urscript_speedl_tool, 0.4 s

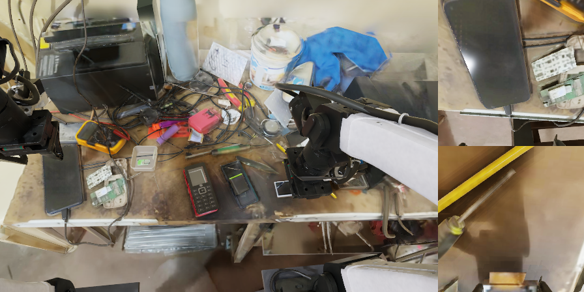R 185 544 221, -1 100 0, 13 1 -99, 35. L -306 447 233, 2 100 -2, 99 -1 13, 56. Camera 578, 3 86 51, 100 -4 0

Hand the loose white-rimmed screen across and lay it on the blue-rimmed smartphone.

speedl(in_tool([-0.098, -0.083, -0.096, 0.03, -0.21, 0.01]), a=5) # right
rq_move(167) # right
speedl(in_tool([0.019, 0.269, -0.070, -0.34, -0.08, -1.21]), a=5) # left
rq_move(99) # left
